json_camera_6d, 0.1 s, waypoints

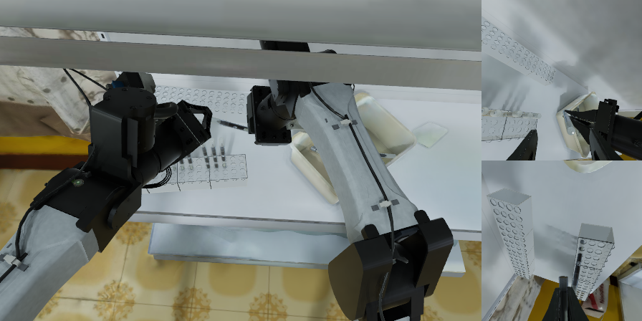R 25 -61 660, -33 20 92, 7 98 -19, 9. L -75 -66 565, 39 -45 80, 70 -42 -58, 51. Camera 711, 0 -46 -89
{"right": {"position": [0.025, -0.061, 0.660], "rotation": [0.941, -0.004, 0.338, 0.072, 0.980, -0.188], "gripper": 0.009}, "left": {"position": [-0.075, -0.066, 0.565], "rotation": [-0.598, -0.787, -0.153, 0.700, -0.420, -0.578], "gripper": 0.051}}

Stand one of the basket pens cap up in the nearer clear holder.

{"right": {"position": [0.027, -0.062, 0.660], "rotation": [0.941, -0.008, 0.337, 0.074, 0.980, -0.183], "gripper": 0.002}, "left": {"position": [-0.075, -0.067, 0.565], "rotation": [-0.599, -0.787, -0.150, 0.696, -0.418, -0.584], "gripper": 0.050}}
